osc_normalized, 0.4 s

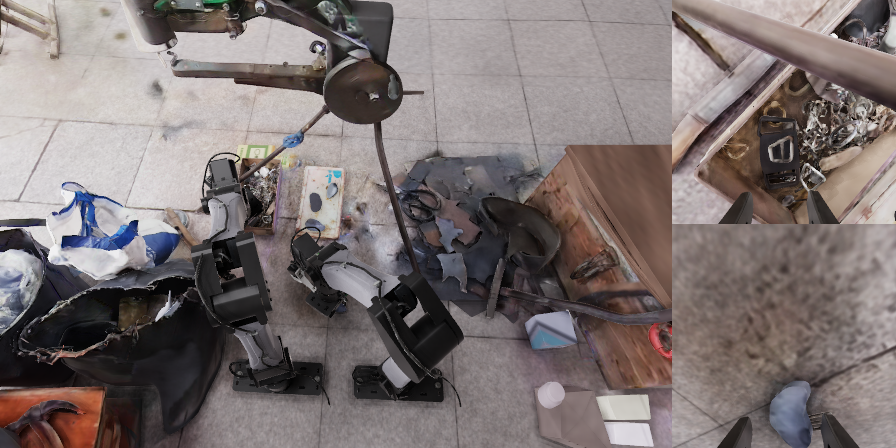R 177 27 27, -1 -3 -100, 84 -54 0, 45. L 384 259 71, 38 5 -92, 69 -68 25, 36. Camera -96 10 965, 46 1 -89, 5 -100 1

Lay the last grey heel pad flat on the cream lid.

[0.001, -0.005, -0.060, 0.004, -0.002, 0.005, 0.05, -0.275, -0.085, 0.072, 0.051, 0.112, -0.249, -0.09]
